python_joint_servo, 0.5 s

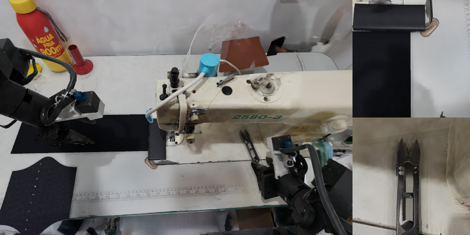R joints -38 44 6 -16 -32 -37, 204 -255 24, 73 11 -68, 17 -98 2, 38. L joints 11 95 73 -78 34 106, 270 168 130, -3 -57 -82, -100 4 2, 45. Camera 65 0 552, 48 -6 -88, -6 -100 4
right.servo_j([-0.666, 0.767, 0.108, -0.277, -0.560, -0.648])
right.gripper.move(0.038)
left.servo_j([0.189, 1.664, 1.269, -1.360, 0.594, 1.853])
left.gripper.move(0.045)

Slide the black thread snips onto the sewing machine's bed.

right.servo_j([-0.651, 0.871, 0.036, -0.041, -0.596, -0.576])
